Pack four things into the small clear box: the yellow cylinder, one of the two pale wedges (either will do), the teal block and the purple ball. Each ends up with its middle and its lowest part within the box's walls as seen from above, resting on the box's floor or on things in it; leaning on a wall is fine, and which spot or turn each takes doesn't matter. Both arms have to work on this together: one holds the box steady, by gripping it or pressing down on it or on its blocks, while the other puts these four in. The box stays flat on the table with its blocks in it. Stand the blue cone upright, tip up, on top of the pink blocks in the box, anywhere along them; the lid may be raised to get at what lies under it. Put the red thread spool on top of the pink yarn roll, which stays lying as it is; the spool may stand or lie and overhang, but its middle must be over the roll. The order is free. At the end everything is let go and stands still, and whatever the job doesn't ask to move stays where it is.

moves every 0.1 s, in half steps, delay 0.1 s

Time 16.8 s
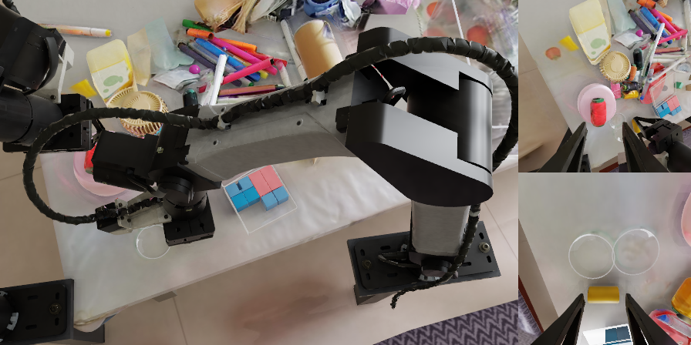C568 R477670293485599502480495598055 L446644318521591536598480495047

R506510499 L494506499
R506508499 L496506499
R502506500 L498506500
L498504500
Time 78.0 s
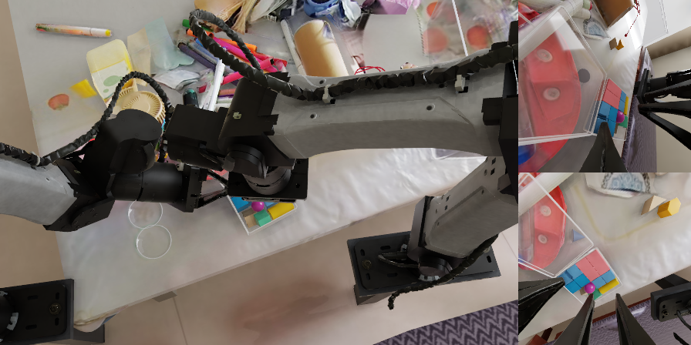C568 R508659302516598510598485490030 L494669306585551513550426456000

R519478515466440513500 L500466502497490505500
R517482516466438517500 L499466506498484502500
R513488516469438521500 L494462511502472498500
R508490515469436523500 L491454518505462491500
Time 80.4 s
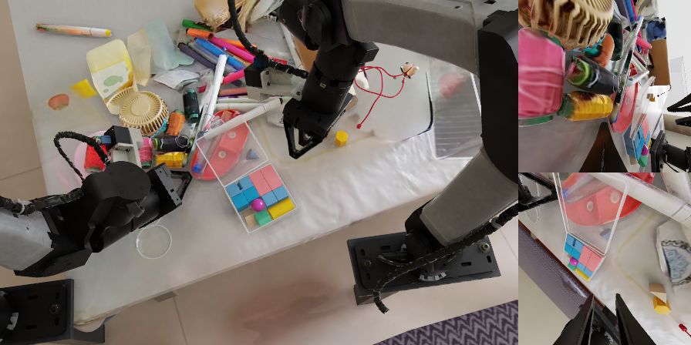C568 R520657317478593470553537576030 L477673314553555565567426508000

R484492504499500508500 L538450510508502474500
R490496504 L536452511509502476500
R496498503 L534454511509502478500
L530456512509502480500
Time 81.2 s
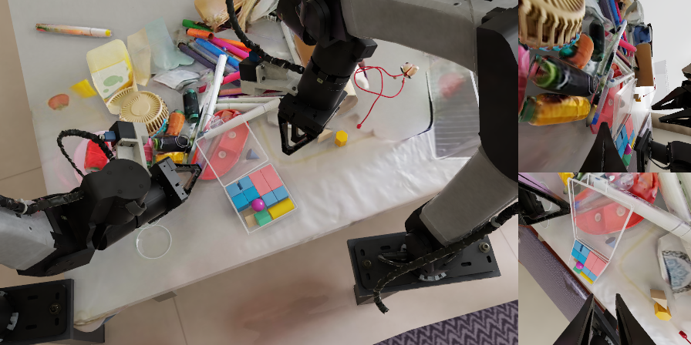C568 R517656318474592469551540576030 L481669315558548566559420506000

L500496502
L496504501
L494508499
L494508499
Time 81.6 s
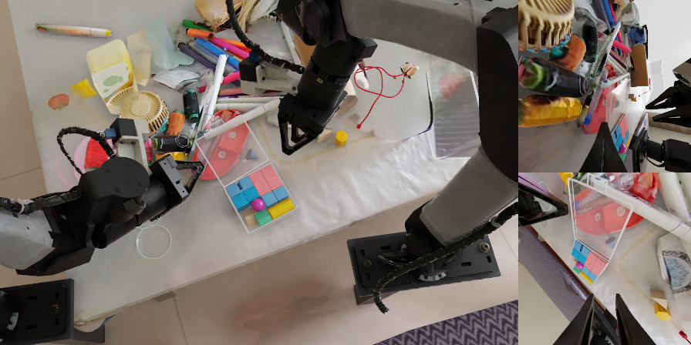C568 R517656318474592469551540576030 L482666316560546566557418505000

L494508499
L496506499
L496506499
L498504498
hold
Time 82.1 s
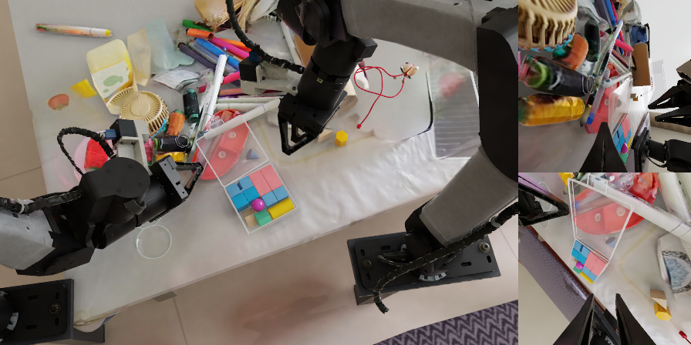C568 R517656318474592469551540576030 L482667316559547566559419505000

hold
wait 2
L498500500500500498530
L498500500500500500530
L500500500500500500518
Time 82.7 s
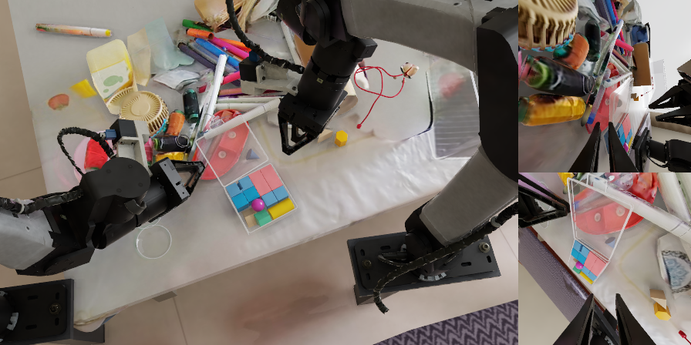C568 R517656318474592469551540576030 L482667315559547566559419505012

hold
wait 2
R496502503504490512500 L509500509
R493504507506480525500 L521500515
R489506510510472537500 L527500520
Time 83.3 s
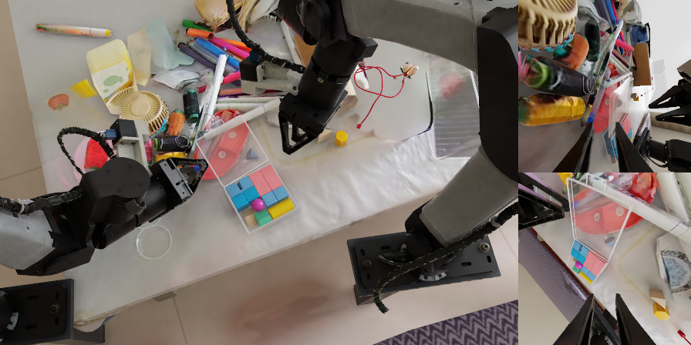C568 R518656319473592470550540577030 L482667316559547566559419505030

R485508506511466545500 L530504522
R482512501513462547500 L523510517
R480512501516460550500 L516512514
R478512501518462552500 L512512510501502504500
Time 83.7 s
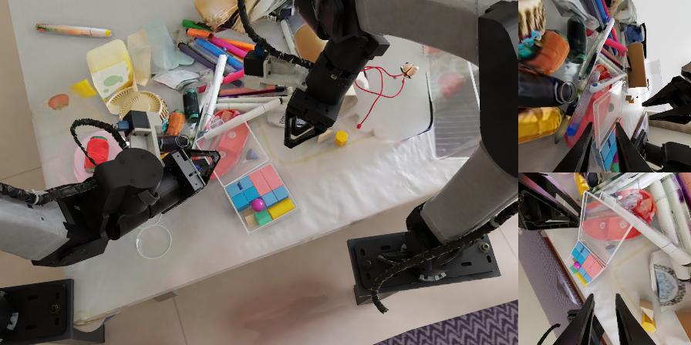C568 R518656322463588471535542584030 L487666318560545566558418504030

R476510504520462552500 L507512507501504508500
R476508504522464551500 L505508505505508509500
R476506504524466553500 L505500505508510511500
R478506503528468552500 L505496503510514515500
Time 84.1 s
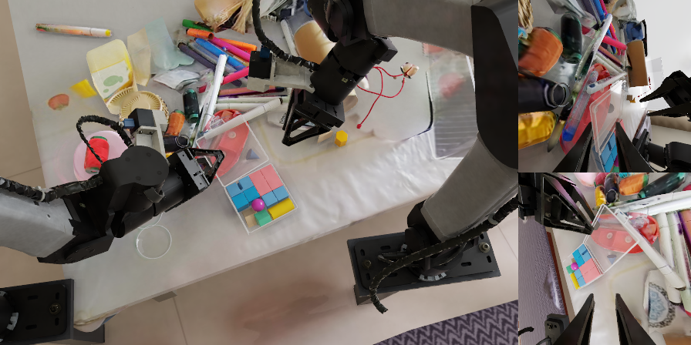C568 R517659324448581472510538592030 L488666319561546565560420501030

R478506501528468552500 L504492501513516516500
R476506504532468552500 L506486501517520518500
R476506504532470552500 L508482501519522517500
R478504503534472551500 L508482501521524519500
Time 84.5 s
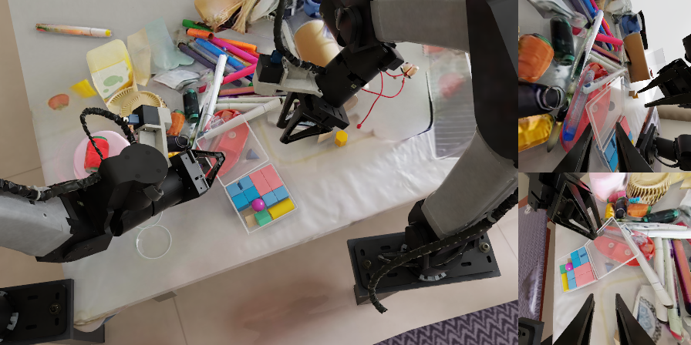C568 R516661326436572474491526596030 L488666318562547563566425491030

R480502503536474549500 L510478498521526519500
R482500501528480538500 L510480500516518512500
R485498496518488528500 L511484504511512506500
R489496494509492519500 L509490507506506501500
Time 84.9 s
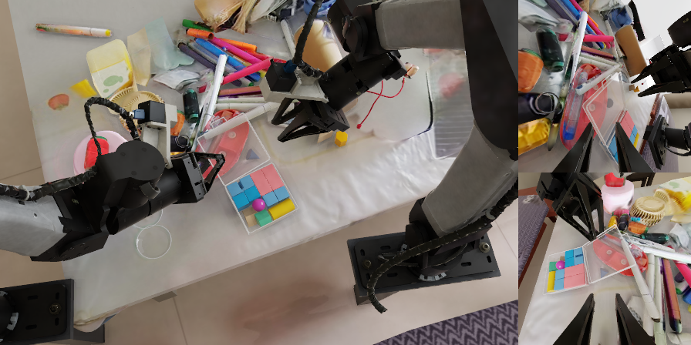C568 R514663328426564478478508597030 L488665317564548560571433478030

R492498489502496514500 L507490507
R494498489500496510500 L507490507
R496500486497498509500 L507490507
R496500488497498507500 L507490507
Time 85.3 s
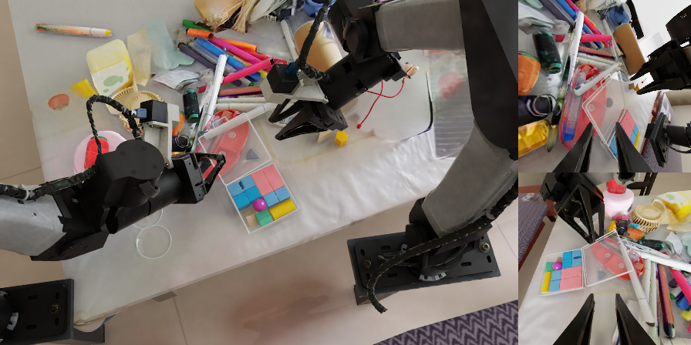C568 R513662328424561478475504597030 L489664317565548560571434476030

R499502492 L505492505
L503496504
hold
hold
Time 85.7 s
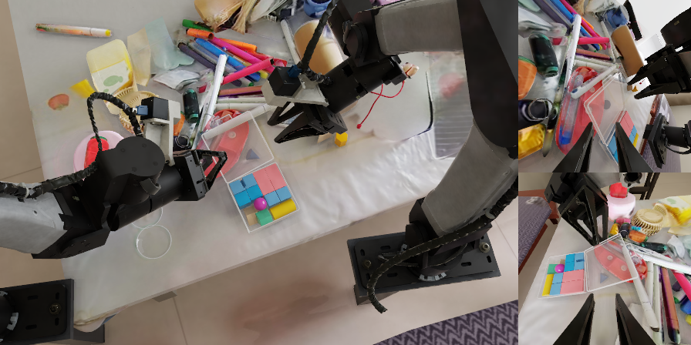C568 R513663327422559477475504597030 L489663318565547560570433475030

hold
hold
hold
R500500500500500498470
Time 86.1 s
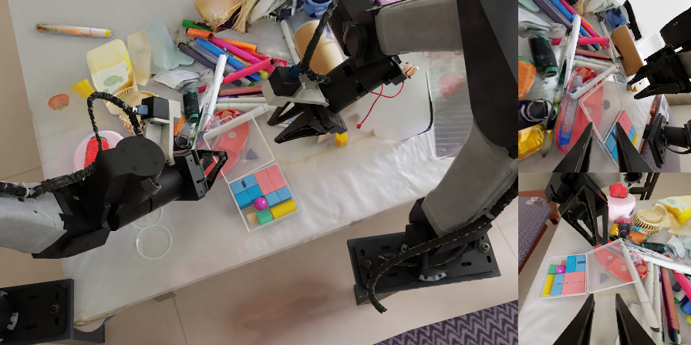C568 R513663327422559477475504597030 L489663318565547560570433475030

R500500500500500498470
R500500500500500498489
hold
hold
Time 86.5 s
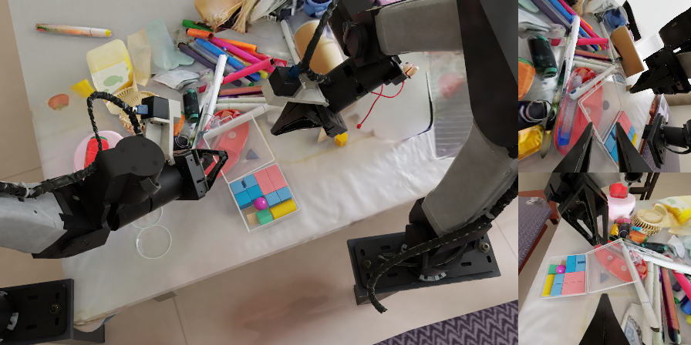C568 R513663327422559477475504597000 L489663318565546560570433475030

hold
R498502486504500497500 L490502502501502492500
R494502473508500497500 L481502507500502484500
R488502451514500498500 L477510506493496481500
R481494442522500501500 L482520499485490482500
R477494441527502504500 L493516497479486481500
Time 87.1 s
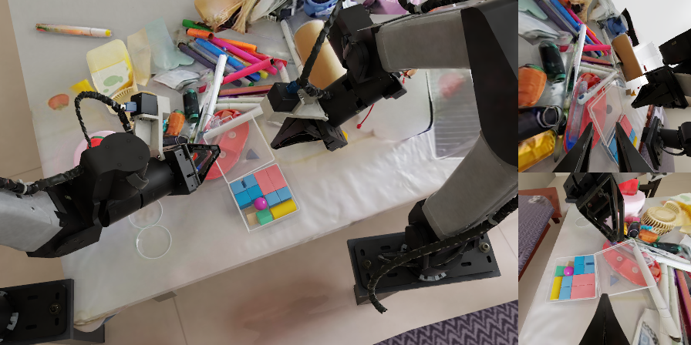C568 R513664322423560476474505596000 L487663320567542561567430476030

R475496445530506508500 L496518499477480479500
R476512461526508510500 L494522499475478482500
R478528477522510511500 L494526499475478484500
R485528506518512509500 L496520503480482489500
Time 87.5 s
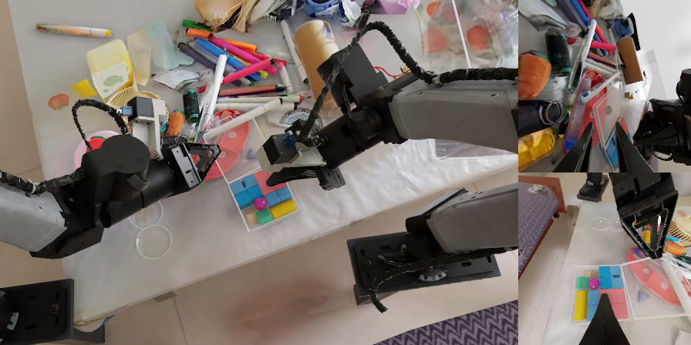C568 R511666306423560480471495596000 L487665320566542562560421488030

R493520523515510508500 L501514506487484492500
R495510535515508508500 L509510509491490495500
R505518530511504504500 L516508512495492497500
R513524520510504500500 L516508510496494499500
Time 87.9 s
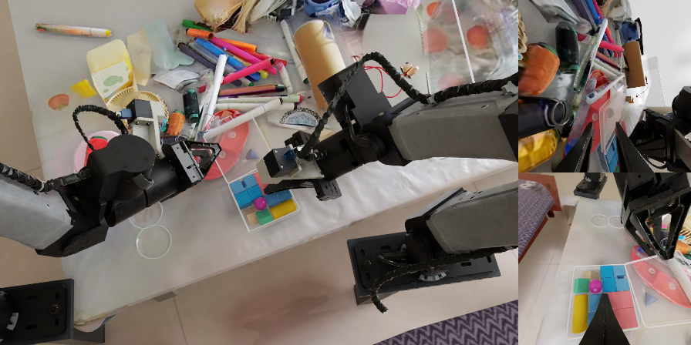C568 R510669306420558484474491596000 L487666322565543563557418496030

R519532519512504498500 L513508506
R519530517513504494500 L510506502498498502500
R517530516513504490500 L508508499
R517530516512506486500 L503510493501504508500
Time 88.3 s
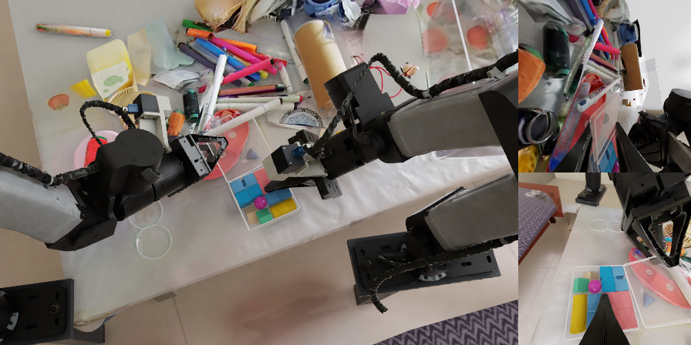C568 R510670306417552482474490596000 L490665324565541564556417497030

R516530514512506484500 L503506491506508511500
R516530514510508484500 L504502489512514514500
R516530514510508484500 L504498487515518518500
R516530514510508484500 L506492485519522519500
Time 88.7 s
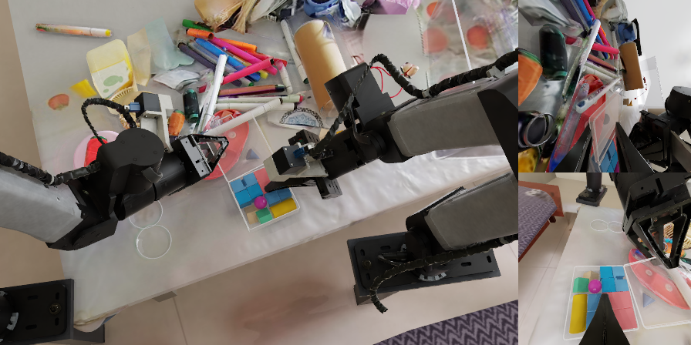C568 R510670306416552482473489596000 L490665324565541564558419494030

R516530514507508483500 L505488483521524519500
R516530514507508483500 L507484481523526519500
R516530514507508483500 L507482481525528518500
R516530514507508483500 L507484479525528518500
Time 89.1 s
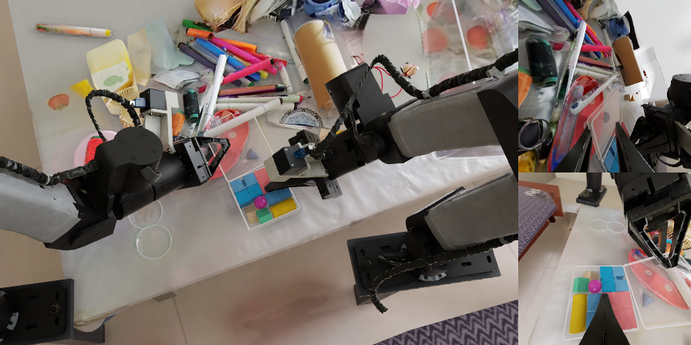C568 R510670306416551482473489596000 L490664323567541562564425481030

R516530514507508483500 L507486477523528519500
R516530514507508483500 L503492477516522514500
R516530514507508483500 L501496482510514511500
R516530514507508483500 L500502484505510507500
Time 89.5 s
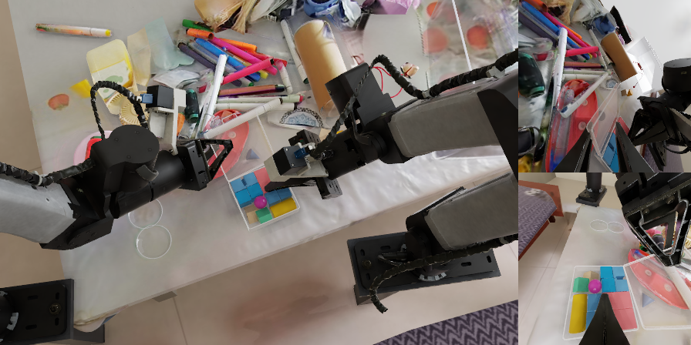C568 R510670306416551483473488596000 L492661322571539559566434465030

R516530514507508483500 L498504484501506504500
R516530514507508483500 L498504486
R516530514507508483500 L498504486
R516530514507508483500 L498504488
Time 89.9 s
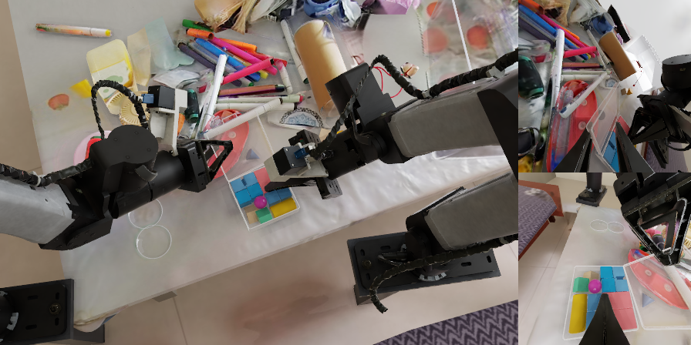C568 R510670306416551483473488596000 L491661321571539558566435462030

R516530514507508483500 L498504490
R516530514507508483500 L499506492
R516530514507508483500 L501506494
R516530514505508483500 L499504496
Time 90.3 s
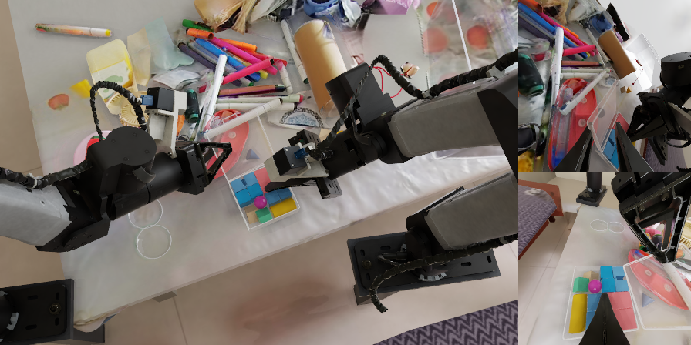C568 R510670306416551483473488595000 L491661320572539557566435462030

R516530514505508483500
R516530514505508483500
R514530514507508483500
R514530514507508483500
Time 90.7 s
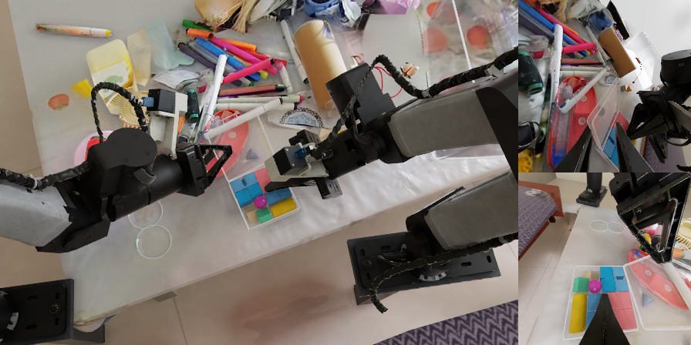C568 R510670306416551482473488596000 L491662320572540557566435462030

R514530512507508481500 L502498500507504503500
R516530510507508481500 L504496497511510508500
R515530508507508481500 L507494493520516511500
R513530508507508481500 L508490489524522514500
R513530506507508481500 L509486482531526517500
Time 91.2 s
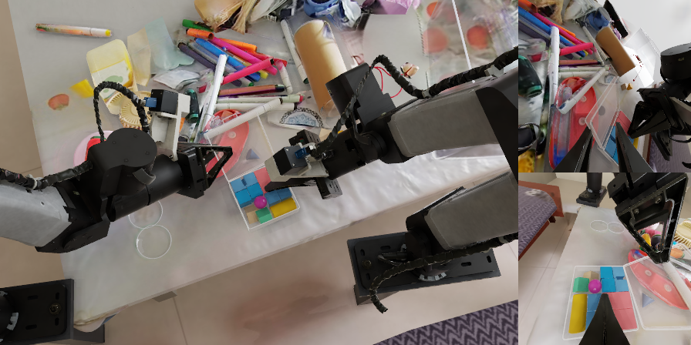C568 R510670306416551482473488595000 L491662319573540556567440456030

R515530508507510481500 L511482480535530519500
R515530506507510481500 L512482476540532520500
R513530504505510481500 L512486476540532520500
R513530504505510481500 L512486476540530522500
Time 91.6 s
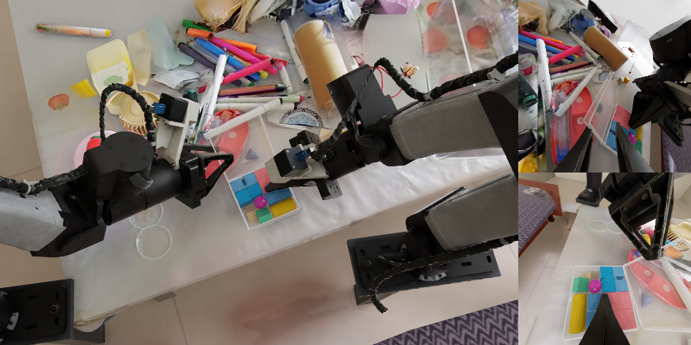C568 R510670306415551483473486595000 L492661317575540553566453441030

R512530502503508481500 L512486476542528522500
R515530504503508481500 L515484477542528524500
R515530504503508481500 L513488480542524526500
R515530504503508481500 L510490484544522526500
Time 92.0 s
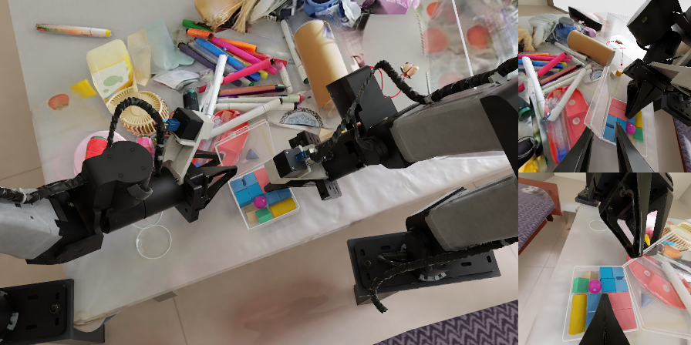C568 R510670306415551484474486595000 L494660312579539548559475423030

R515530504503508481500 L508494487544520526500
R515530504503508481500 L506496489544520526500
R515530504503508481500 L507494491544518526500
R515530504503508481500 L505494495533514517500
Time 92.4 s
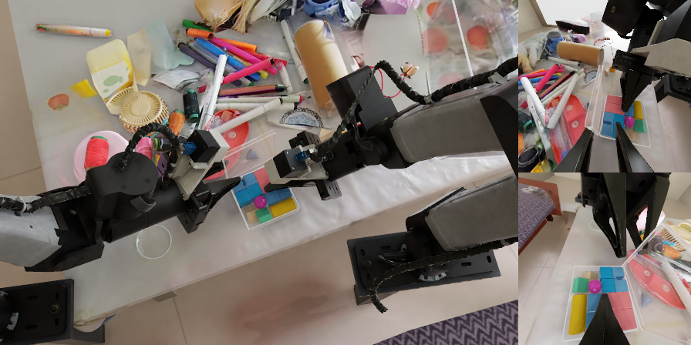C568 R510670306415551484474485595000 L495660308579541546551499414030

R515530504503508481500 L505494495533512517500
R515530504503508481500 L507494495533512517500
R515530504503508481500 L509494495533514517500
R515530504503508481500 L508496497531512515500
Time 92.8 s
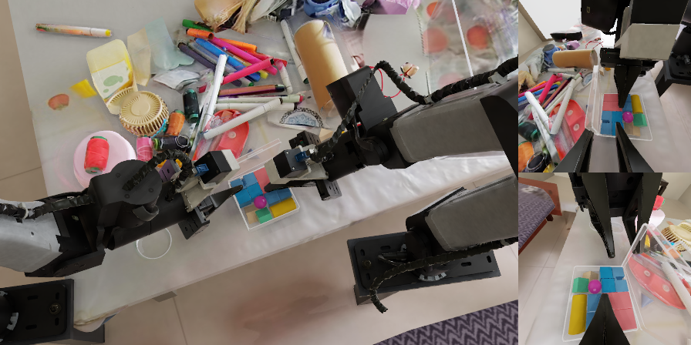C568 R510670306415551484474485595000 L496661306579542545542517411030

R515530504503508481500 L505496503522506511500
R515530504503508481500 L505496503515502506500
R515530504501508482500 L503496506508500501500
R515530504501508482500 L503496506
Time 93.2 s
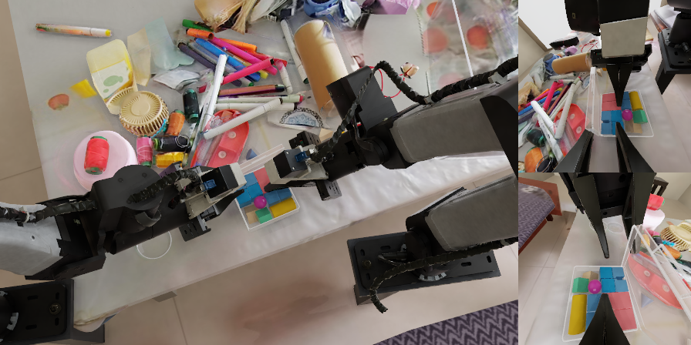C568 R510670306415551484474485595000 L496661305579542545537527411030

R515530504503508481500 L503496506
R515530504501508482500 L503496506
R515530504503508481500 L503496506
R515530504503508481500 L503500506
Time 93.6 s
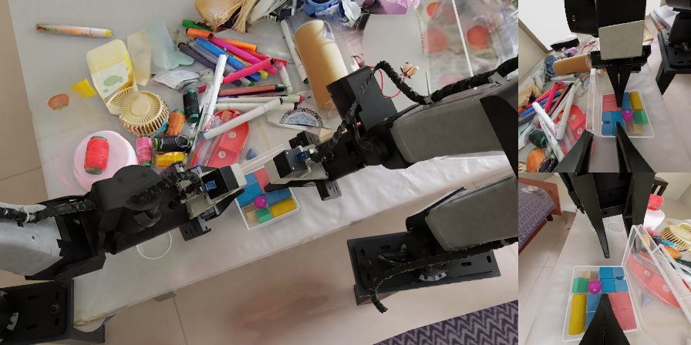C568 R510670306415551484474485595000 L496661305579541545536529411030

R515530504501508482500 L501500504
R515530504501508482500
R514530502501508482500
R515530504501508482500
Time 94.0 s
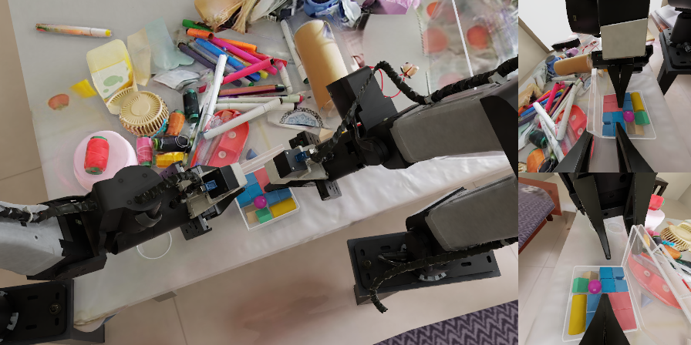C568 R510670306415551484474485595000 L496661306579541546537529412030

R515530504501508482500
R515530504501508482500 L497498509491496495500
R514530502501508482500 L494496515484492488500
R506514501503508481500 L485496510480490487500
R498498500501508482500 L476494504480490487500
R502486500501508482500 L468494491482494487500
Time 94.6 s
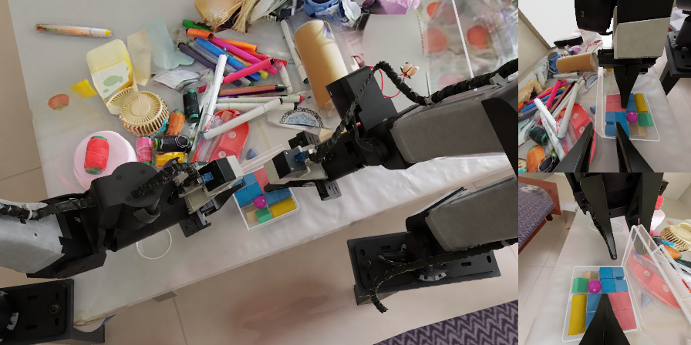C568 R510670306415551485474485595000 L495661307578541548540525412030

R506476501498508486500 L461494486482494489500
R523468519498506486500 L465498485484496490500
R538462535498502488500 L470498486487496492500
R552462547497498492500 L478504489487498496500
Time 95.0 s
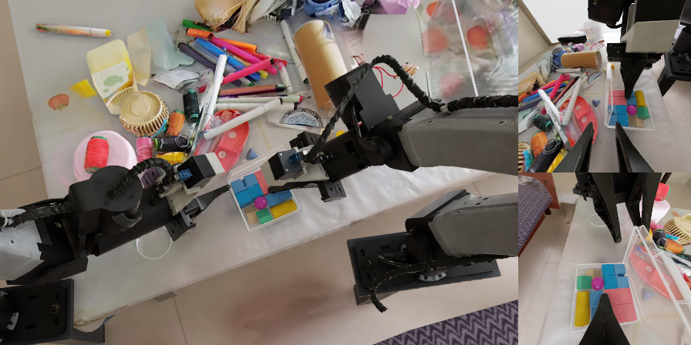C568 R512667307421560488476488596000 L490659306578539548545518413030

R561470541495494497500 L487504494490500498500
R546476535488488500500 L491506497492500499500
R526472536485484506500 L493508497492500499500
R493466546483484509500 L493508495492500501500
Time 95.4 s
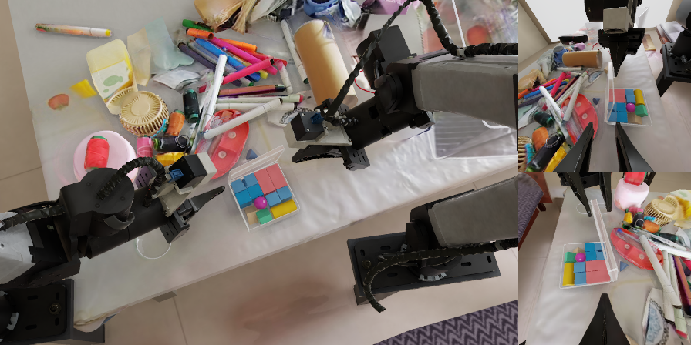C568 R521665317424564488479493597000 L489659305579538548546515413030

R474466553481486509500 L493508495494500501500
R473470533487490508500 L493506497
R463482520485494506500 L495506497
R456492505483496505500 L498502498
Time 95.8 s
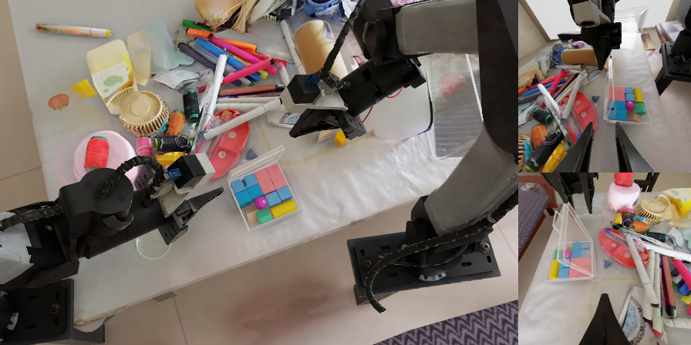C568 R520663327425563480474499596000 L488659305579539548546513412030

R451498508481496505500
R455498511484500504500
R461496510491504507500
R464494505493504507500
